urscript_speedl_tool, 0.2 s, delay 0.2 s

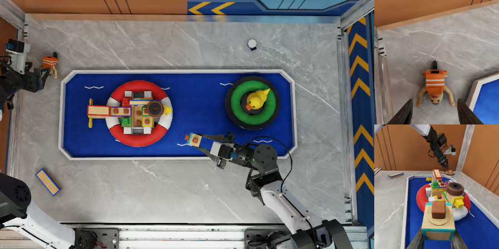R 40 720 21, -94 10 32, 31 -11 95, 31. L -472 787 258, 19 75 63, 96 0 -29, 59. Camera 860, 1 100 10, 100 -1 0

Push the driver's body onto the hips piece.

speedl(in_tool([0.000, 0.000, 0.000, 0.00, 0.00, 0.00]), a=5) # right
rq_move(255) # right
speedl(in_tool([0.006, 0.002, 0.039, 0.00, 0.00, 0.00]), a=5) # left
rq_move(92) # left
